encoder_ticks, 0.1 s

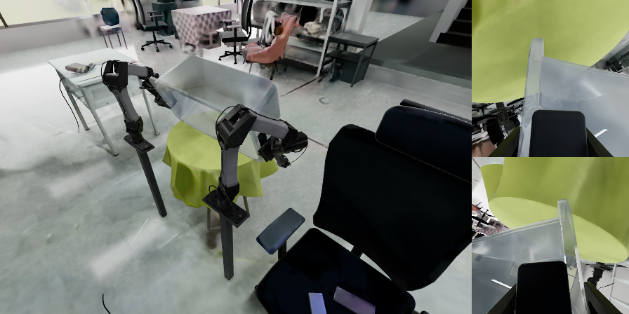R joints -22 92 63 -63 -51 59, 296 -326 133, 27 73 -62, -93 4 -36, 61. L joints 27 83 58 -66 53 -57, 265 340 150, 34 -71 -61, 91 10 40, 58. Camera -433 -795 820, 57 50 -65, 66 -75 0
1794,3095,2765,1327,1470,2723,61,2356,2991,2709,1292,2653,1399,58

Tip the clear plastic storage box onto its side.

1778,3038,2801,1174,1448,2613,23,2360,2991,2780,1154,2642,1486,20
